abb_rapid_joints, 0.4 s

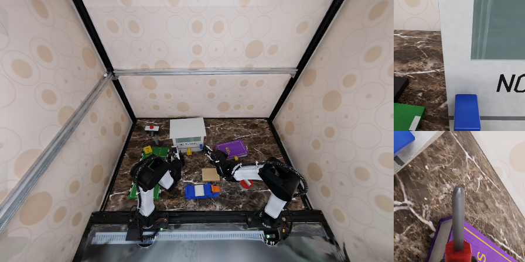R joints 47 102 43 25 40 -30, 368 -70 94, 90 4 -42, 36 -59 72, 15. L joints -32 110 21 74 -38 -9, 370 187 77, 97 9 -20, 10 -100 0, 45. Camera -130 60 887, 64 -1 -76, -1 -100 0
T_ROB_R: MoveAbsJ [46.7,102.0,43.4,25.1,39.5,-30.3], vmax, fine, tool0;
T_ROB_R: g_MoveTo 14.7;
T_ROB_L: MoveAbsJ [-32.3,110.0,21.0,73.6,-37.6,-9.5], vmax, fine, tool0;
T_ROB_L: g_MoveTo 45.2;

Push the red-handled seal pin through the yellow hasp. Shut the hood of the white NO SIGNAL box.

T_ROB_R: g_MoveTo 11.0;
T_ROB_L: MoveAbsJ [-35.6,104.4,18.0,68.4,-41.7,-10.8], vmax, fine, tool0;
T_ROB_L: g_MoveTo 45.7;
